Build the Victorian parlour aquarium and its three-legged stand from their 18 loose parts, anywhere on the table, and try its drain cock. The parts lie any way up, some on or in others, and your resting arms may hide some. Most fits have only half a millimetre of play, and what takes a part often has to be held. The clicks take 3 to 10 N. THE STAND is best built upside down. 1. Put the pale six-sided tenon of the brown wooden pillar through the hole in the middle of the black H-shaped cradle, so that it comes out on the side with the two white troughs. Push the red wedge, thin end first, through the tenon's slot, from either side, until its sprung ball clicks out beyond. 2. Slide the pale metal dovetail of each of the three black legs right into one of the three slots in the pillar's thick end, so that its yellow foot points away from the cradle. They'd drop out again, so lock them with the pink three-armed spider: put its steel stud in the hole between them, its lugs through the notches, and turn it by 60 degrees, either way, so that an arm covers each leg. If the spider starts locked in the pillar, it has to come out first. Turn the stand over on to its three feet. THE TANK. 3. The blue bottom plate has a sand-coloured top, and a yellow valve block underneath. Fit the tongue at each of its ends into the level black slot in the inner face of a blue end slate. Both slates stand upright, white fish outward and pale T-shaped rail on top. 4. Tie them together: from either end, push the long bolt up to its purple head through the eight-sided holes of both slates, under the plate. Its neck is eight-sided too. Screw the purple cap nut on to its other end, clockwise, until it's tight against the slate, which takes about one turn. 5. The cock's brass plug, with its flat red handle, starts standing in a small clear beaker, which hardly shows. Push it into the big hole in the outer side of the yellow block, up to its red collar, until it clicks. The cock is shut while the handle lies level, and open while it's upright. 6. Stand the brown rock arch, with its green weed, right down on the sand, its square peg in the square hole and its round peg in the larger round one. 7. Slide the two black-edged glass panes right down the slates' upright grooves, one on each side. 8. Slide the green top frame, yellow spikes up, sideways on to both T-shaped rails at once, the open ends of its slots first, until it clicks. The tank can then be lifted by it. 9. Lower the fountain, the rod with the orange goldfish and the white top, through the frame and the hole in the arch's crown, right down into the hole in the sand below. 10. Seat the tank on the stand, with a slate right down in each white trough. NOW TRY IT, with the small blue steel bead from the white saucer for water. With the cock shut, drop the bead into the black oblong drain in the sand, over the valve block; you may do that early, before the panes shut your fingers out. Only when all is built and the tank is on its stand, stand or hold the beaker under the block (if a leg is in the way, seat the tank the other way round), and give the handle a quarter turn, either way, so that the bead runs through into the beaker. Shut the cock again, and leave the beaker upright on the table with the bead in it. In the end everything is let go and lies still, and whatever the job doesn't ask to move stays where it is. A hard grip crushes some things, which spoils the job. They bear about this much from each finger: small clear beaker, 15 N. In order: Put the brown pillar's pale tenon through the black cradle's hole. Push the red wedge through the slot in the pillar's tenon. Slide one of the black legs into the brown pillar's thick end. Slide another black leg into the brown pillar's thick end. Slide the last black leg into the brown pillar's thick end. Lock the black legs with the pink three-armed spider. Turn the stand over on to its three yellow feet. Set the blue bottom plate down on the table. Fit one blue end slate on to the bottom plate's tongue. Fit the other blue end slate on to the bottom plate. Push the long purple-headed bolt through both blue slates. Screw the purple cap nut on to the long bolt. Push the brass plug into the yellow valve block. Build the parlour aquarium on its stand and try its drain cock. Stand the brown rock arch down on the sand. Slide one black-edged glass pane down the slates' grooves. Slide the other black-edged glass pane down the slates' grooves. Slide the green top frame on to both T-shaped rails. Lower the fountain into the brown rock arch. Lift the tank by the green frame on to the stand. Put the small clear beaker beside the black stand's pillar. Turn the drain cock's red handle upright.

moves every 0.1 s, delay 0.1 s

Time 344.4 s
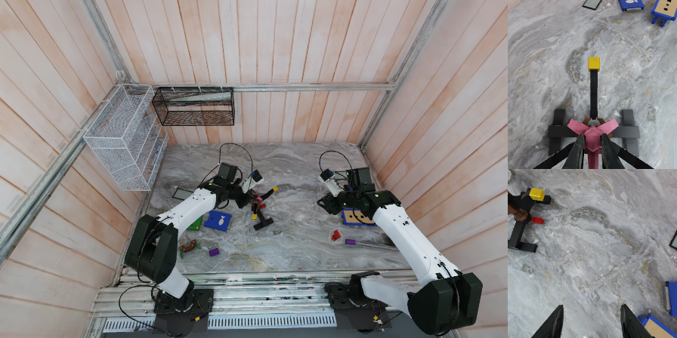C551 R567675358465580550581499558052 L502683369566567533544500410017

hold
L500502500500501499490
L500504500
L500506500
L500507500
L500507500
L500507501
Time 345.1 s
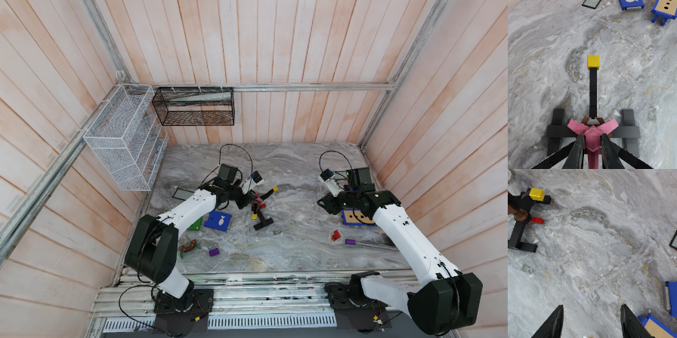C551 R567675358465580550581499558052 L502684368567567533544500410017

L501507501
L501508501500501500490
L501509501
L501510501
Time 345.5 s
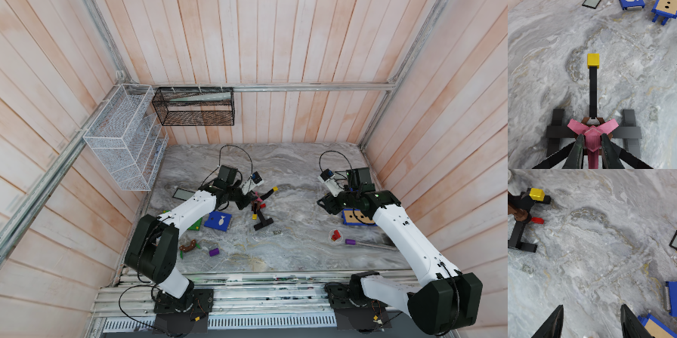C551 R567675358465580550581499558052 L502685368567566534544501410017

L500509501
L500509501
L501508501
L501508500
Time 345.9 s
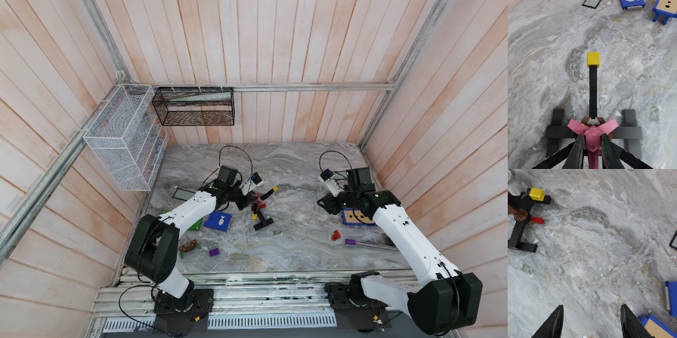C551 R567675358465580550581499558052 L502686368567566534544501410017

L500508501
L500508501
L501507500
L501507500
L500507501
L501507501
L501507501
L501507501
L501507501
L500509501
L500511501
L500511500
L500509500
L500508500
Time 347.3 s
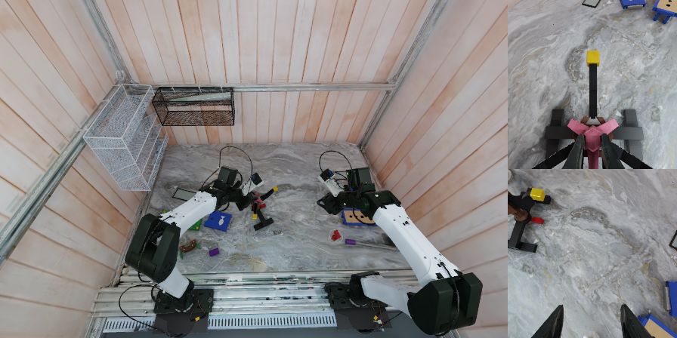C551 R567675358465580550581499558052 L502686368567566534544501410017

L500508500
L500508500
L500508500
L500508500
L500508500
L499508499
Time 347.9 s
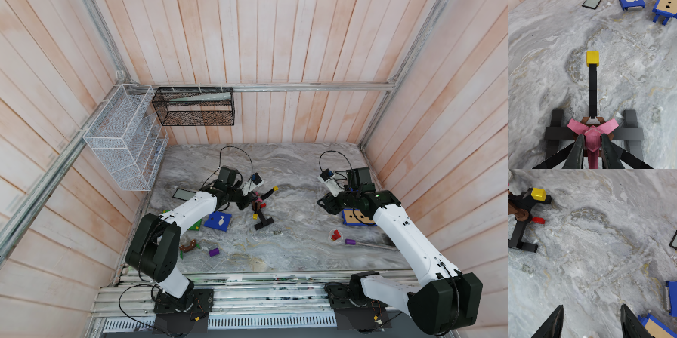C551 R567675358465580550581499558052 L503686369568565534544501410017

L498508498
L498507498
L498507498
L498508498
L498508498
L498508498498500502490
L498508498
L498508498498500502490
L498508498498500502490
L499504499497492501490
L500500500497485501490
L500500500497477501490
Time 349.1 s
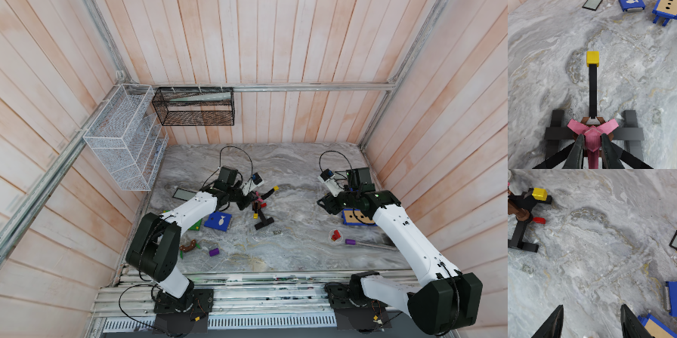C551 R567675358465580550581499558052 L503686369568565535545501411016

L498500500497473501490
L496500500497470501490
L494500501497469500490
L491501501497467500490
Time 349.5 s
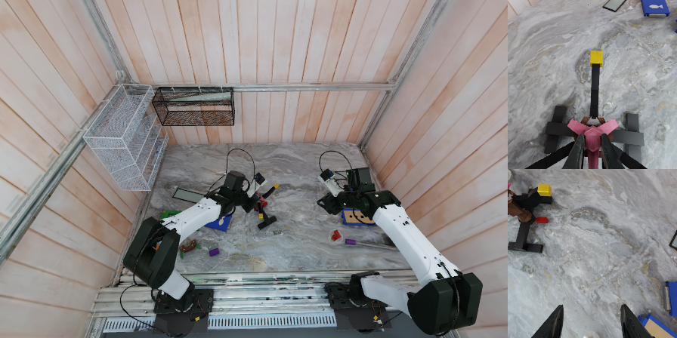C551 R567675358465580550581499558052 L505686369558565548562502422017

L489500501497466499490
L487501501497466499490
L486501501497465499490
L485500502497465499490
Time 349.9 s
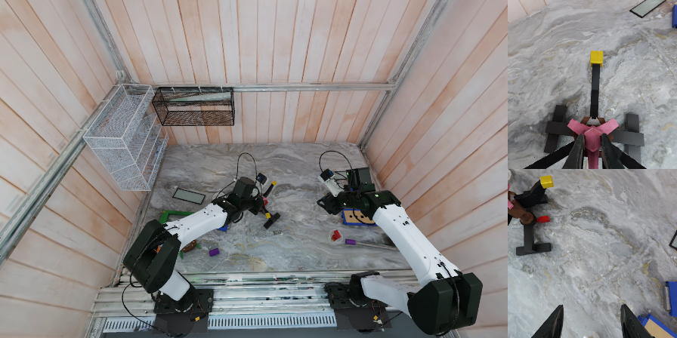C551 R567675358465580550581499558052 L507686368543565563582501442017

L485500502497465499490
L485500503497465500490
L485501504497465500490
L484501503497465501490
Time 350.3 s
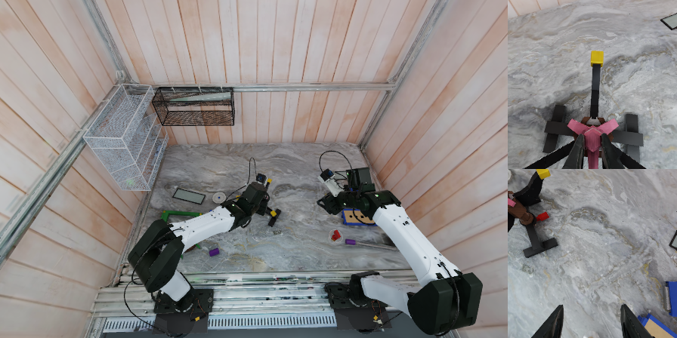C551 R567675358465580550581499558052 L507686368528565570593500463017

L483501501498465501490
L482501500498472502490
L481501499499480502490
L481500498499487502490
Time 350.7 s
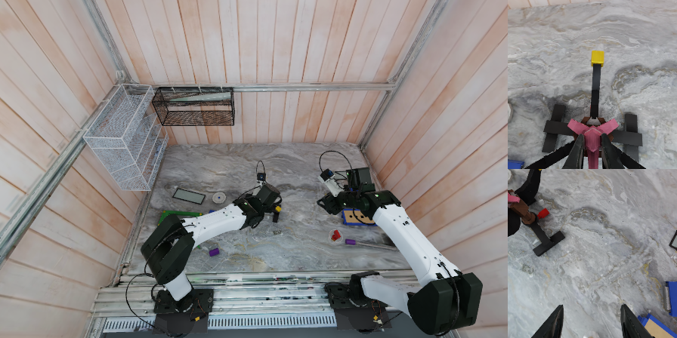C551 R567675358465580550581499558052 L508686369511566575599498487017

L483500498499491503490
L484500498499492504490
L485500498499493505490
L485500498499493505490
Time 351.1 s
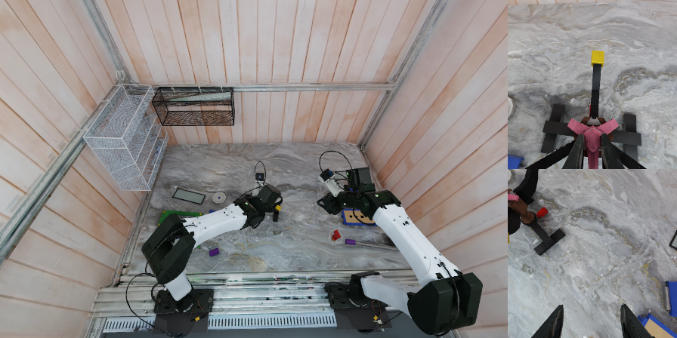C551 R567675358465580550581499558052 L507686369509565575600497491017

L485500498499494505490
L485500499499494505490
L486500499499494505490
L486500498499494505490
L486500498499494505490
L486500499499494505490
L486500499499494505490
L486500499499494505490
L486500498499494505490
L489500498498496504490
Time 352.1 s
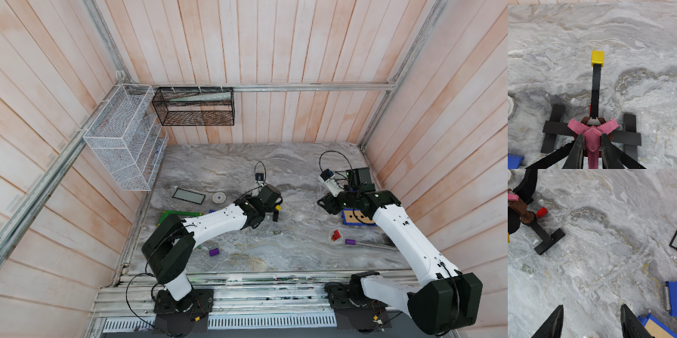C551 R567675358465580550581499558052 L507686369508565575600497492017

L493500498497498503490
L495501498497499502490
L498501497497500501490
L502501496496501500490
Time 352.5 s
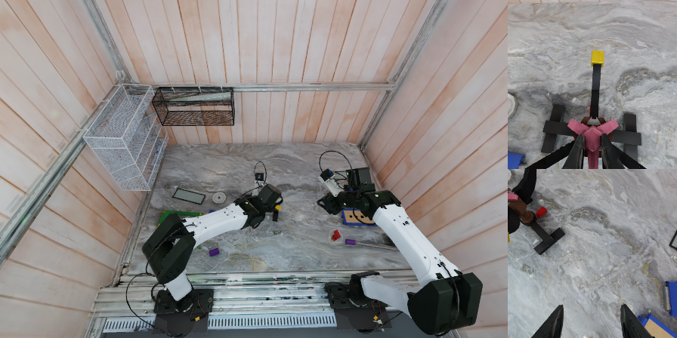C551 R567675358465580550581499558052 L507686369507566575600497493017

L503501496496502500490
L502501497496502500490
L501501497497502500490
L502501496497502500490
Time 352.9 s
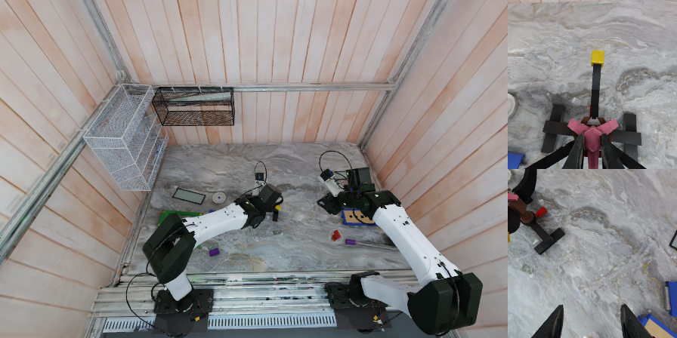C551 R567675358465580550581499558052 L507686369507566575600497493017

L502501496497502500490
L502501496497501499490
L501501497497501499490
L501501497497501500490
L501501497497501500490
L502501496497502500490
L501501497497501500490
L501501497497501500490
L501501497497501500490
L501501497497501500490
L501501497497501500490
L501501497497501499490
L501501497497501499490
L501501497
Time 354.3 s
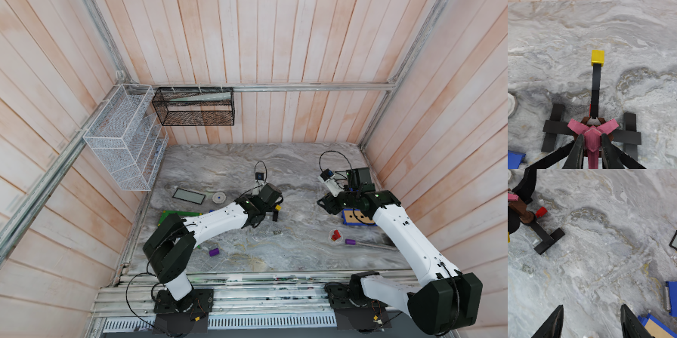C551 R567675358465580550581499558052 L507686369507567574600497493017

L501501497
L501501497
R491507502501491502500 L501501497
R483514503501484504500 L500500498
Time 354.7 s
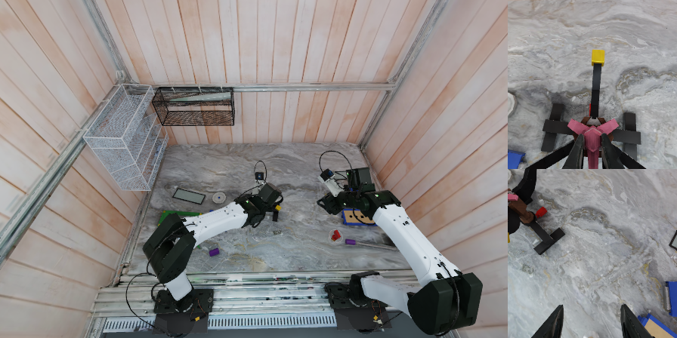C551 R567675358465579550581499559052 L507686369507567573600497493017

R475521505502477507500 L500500498
R470528505501473508500
R468527504503471510500
R466523504505471511500
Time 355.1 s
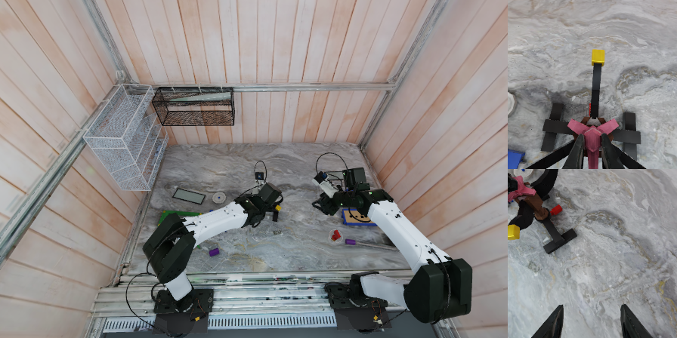C551 R560682360451577541566503575052 L507686369508568573600497493017

R466521504507471513500
R466521503508471514500
R466521503509471515495
R466521501510472516495
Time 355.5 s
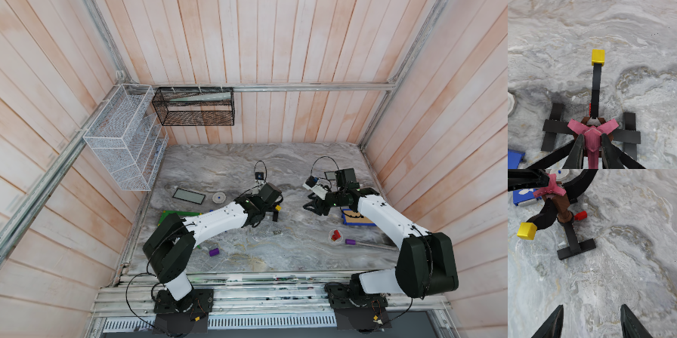C551 R552689363434569529545505589051 L507686369508568573600497493017

R465520501510473517495
R465520499510475517500
R472513497508480513500
R474511495506485510500
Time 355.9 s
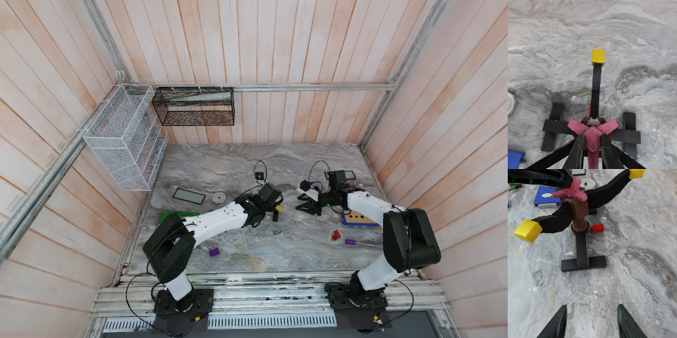C551 R545696365422559521527502596046 L507686369508568573600497493017

R476509494504489508500
R478512493501491507500
R483514492499494505500
R486514491497495504500
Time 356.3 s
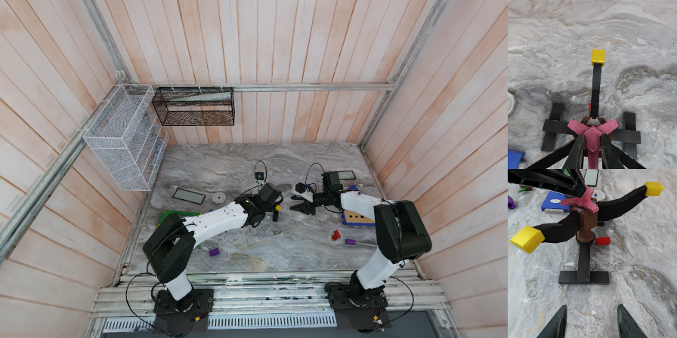C551 R539698367417553517518496598046 L507686369508568573600496493017

R487512491497496503500
R487513491496497503500
R487514491495497503500
R488515491494498502500
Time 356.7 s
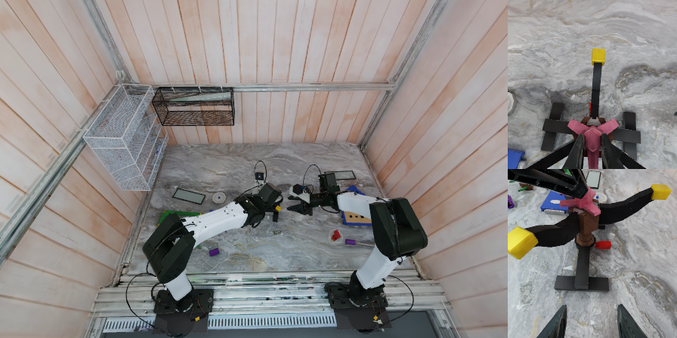C551 R537699367416552518517494598046 L507687369508568572600496492017

R489515491494498502500
R491513491494498502500
R493512490494498501500
R495511490494498501500
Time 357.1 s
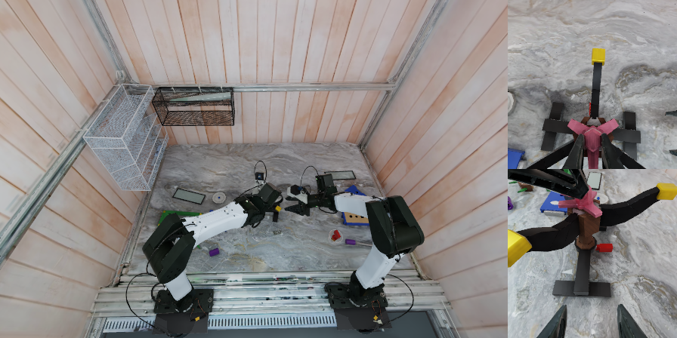C551 R535701367415551517517495598046 L507687369508568572600496492017

R496511490494498501500
R496511490495498501500
R496511490494498501500
R496511489494498501500
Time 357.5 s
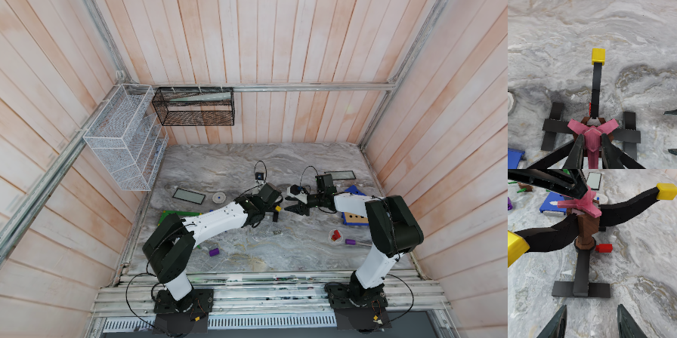C551 R535701368415550517517494598046 L507687369508568572600496492017

R496511489494498500500
R496511489494498500500
R496511489494498500500
R497511489494498500500
R497511489494498500500
R497510489494498500500
R498509490495499501500
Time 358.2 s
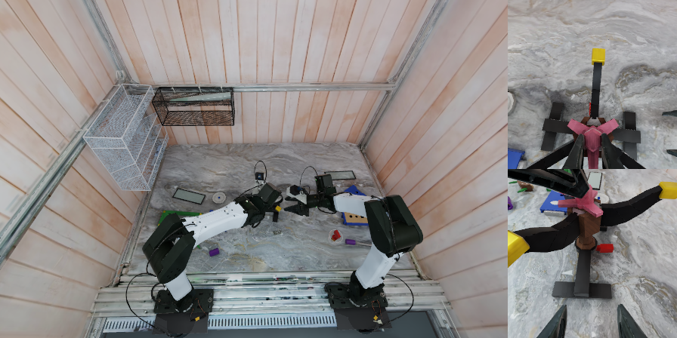C551 R534701367415550517516495599046 L507687369508568572600496492017

R498509490495499501500
R498508491495499501500
R497506493496498501500
R497506493496498501500
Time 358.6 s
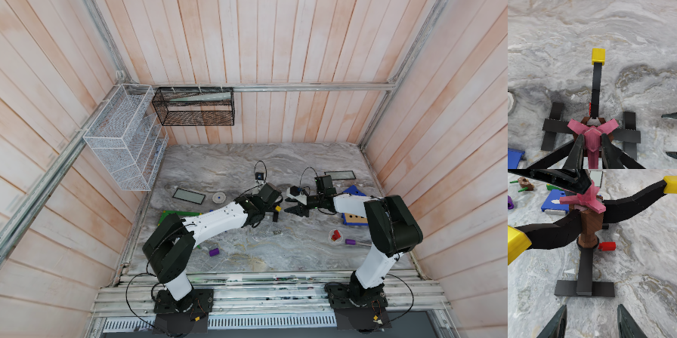C551 R534702366415551516517496599046 L507687369508568572600496492017

R497505493496498501500
R497505494496498501500
R497505494496498501500
R497505494496498501500
R497504494497498501500
R497504494497498501500
R497503494497498501500
R497502494497498501500
R497503494497498501500
R498503494497499501500
R498503494497499501500
R498503494497498501500
R498503494497498501500
R498502494497498501500
R498502494497498501500
R498502495497499501500
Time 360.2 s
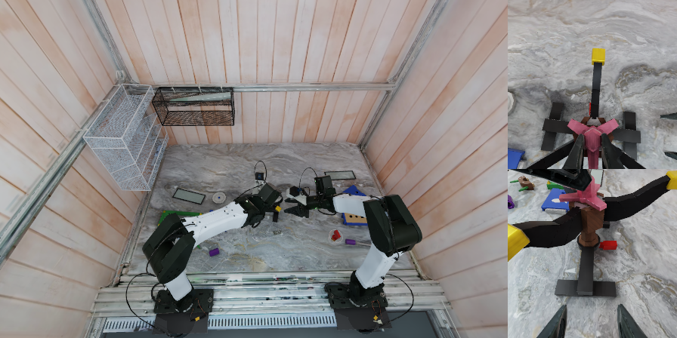C551 R534703366415551515516497599046 L507687369508568572600496492017

R498502495
R498502495
R498502495
R498502495
R498502495
R498502495
R498502496
R499503496
R500503497
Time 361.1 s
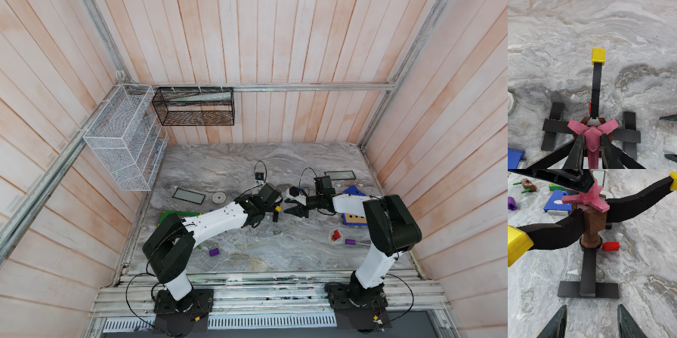C551 R534703365415551514516499599046 L507687369508568572600496492017

R500502498
R500502499
R500502499
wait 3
R494506500
R489511501501499500500
R484514503
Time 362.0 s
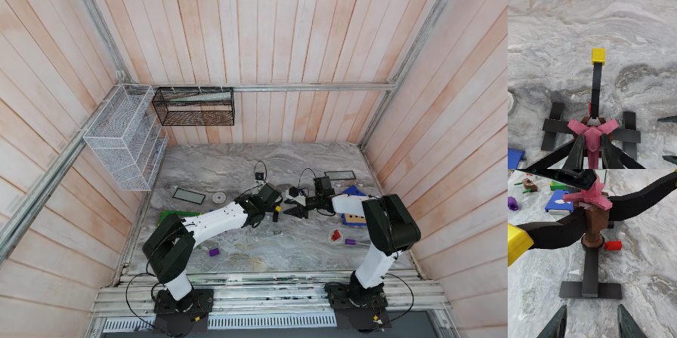C551 R532705365415551512515501599046 L507687369508568572600496492017

R485514506
R489508508503502500500
R492506510504503500500
R494505511504503500500
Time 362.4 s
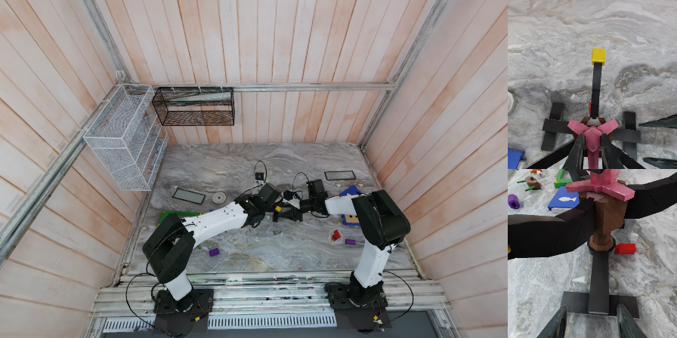C551 R527708364414550510512502599046 L507687369508568572600496492017

R494506511504503499500
R496506510503503498500
R496504510504503498500
R496504510504503498500
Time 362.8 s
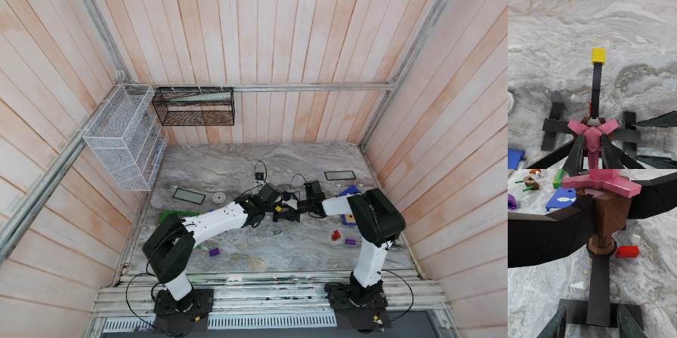C551 R525710364413549510512502599046 L507687369508568572600496492017

R495505511504504498500
R496504510504504498500
R498502511504504498500
R501500510504503498500
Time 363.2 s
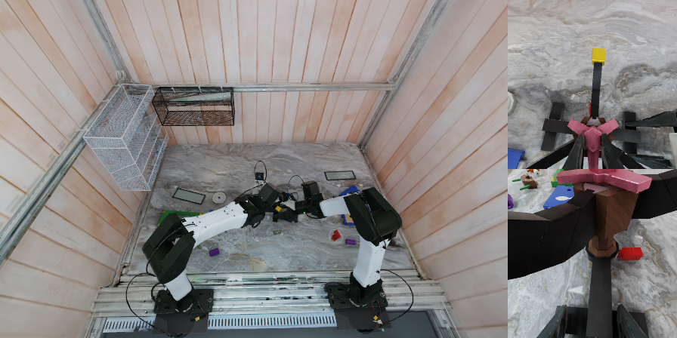C551 R523712364413549510512501599046 L507687369508568572600496492017

R502500509503503498500
R502501509503503498500
R502501509503503498500
R502501509503503498500
R502500509503503498500
R502500509503503498500
R502500508503503499500
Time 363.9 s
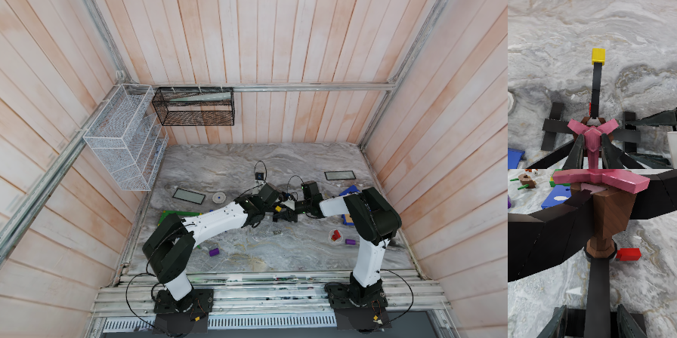C551 R523712365414549511513501599046 L507687369508568572600496492017

R502499508503502499500
R502499507503502499500
R502500506502502499500
R502500506502502499500
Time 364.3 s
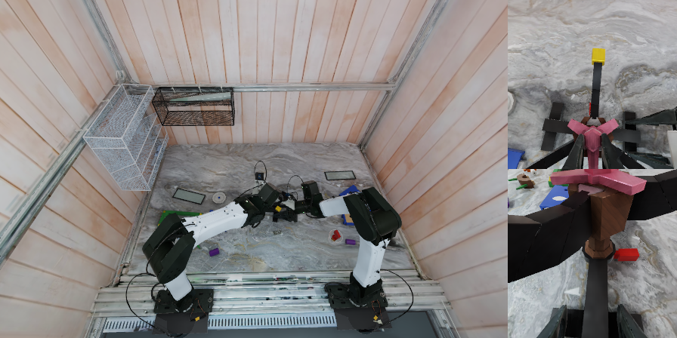C551 R523712365414549512513500599046 L507687369508568572600496492017

R502500506502502499500
R502500506502502499500
R502500506502502499500
R501500506
R501500504
R500500503
R500499503
